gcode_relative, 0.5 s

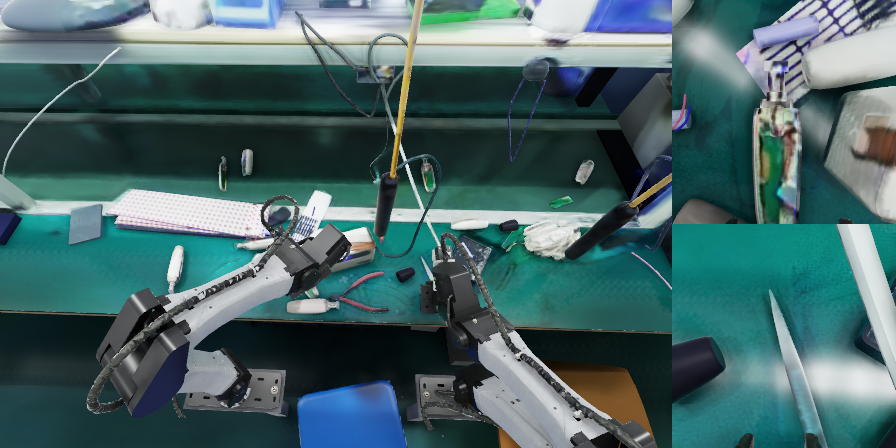R 235 -195 46, 65 4 -75, 7 -100 1, 24. L 240 111 85, 40 13 -91, 57 -81 13, 44. Camera -80 12 836, 52 3 -85, 3 -100 -2

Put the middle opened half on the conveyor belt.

T1 G91 G1 X5.3 Y-13.9 Z-8.6 A-3.3 B-0.1 C3.1 S24.0
T2 G91 G1 X8.4 Y6.3 Z-39.9 A-0.2 B-0.1 C1.1 S43.7
